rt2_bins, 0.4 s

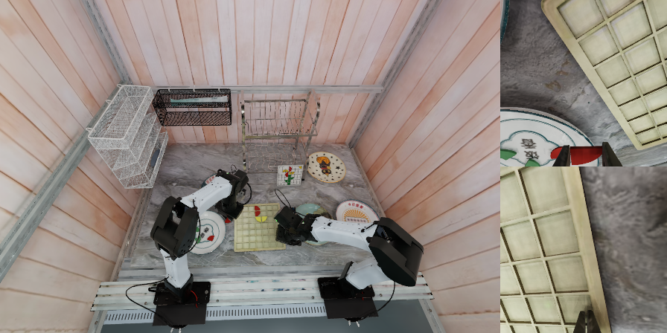R 190 -87 17, 19 21 -96, -20 -95 -25, 1. L 263 137 70, -10 5 -99, -51 -86 1, 23. Camera -107 68 892, 62 -3 -78, -3 -100 1

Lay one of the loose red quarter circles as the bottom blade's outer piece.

0 128 128 128 129 129 128 250 126 81 123 113 119 46 220
